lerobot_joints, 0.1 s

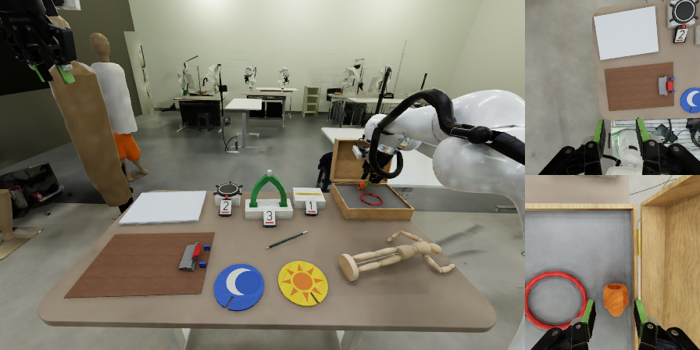R joints 3 33 -14 -80 21 120 -106, 751 -458 92, 17 17 -97, 98 0 17, 48. L joints -7 -20 10 -83 4 74 4, 415 459 522, 18 0 -98, 1 -100 0, 39. Camera -87 5 555, 89 0 -46, 1 -100 1
{"right_j1.pos": 3.2, "right_j2.pos": 33.5, "right_j3.pos": -14.1, "right_j4.pos": -80.2, "right_j5.pos": 21.3, "right_j6.pos": 120.0, "right_j7.pos": -106.3, "right_grip.pos": 59, "left_j1.pos": -7.1, "left_j2.pos": -19.6, "left_j3.pos": 10.1, "left_j4.pos": -82.6, "left_j5.pos": 3.7, "left_j6.pos": 74.0, "left_j7.pos": 4.1, "left_grip.pos": 47}

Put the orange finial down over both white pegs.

{"right_j1.pos": 3.2, "right_j2.pos": 34.3, "right_j3.pos": -13.9, "right_j4.pos": -80.4, "right_j5.pos": 21.6, "right_j6.pos": 121.1, "right_j7.pos": -106.4, "right_grip.pos": 59, "left_j1.pos": -7.1, "left_j2.pos": -19.6, "left_j3.pos": 10.1, "left_j4.pos": -82.6, "left_j5.pos": 3.7, "left_j6.pos": 74.0, "left_j7.pos": 4.1, "left_grip.pos": 47}
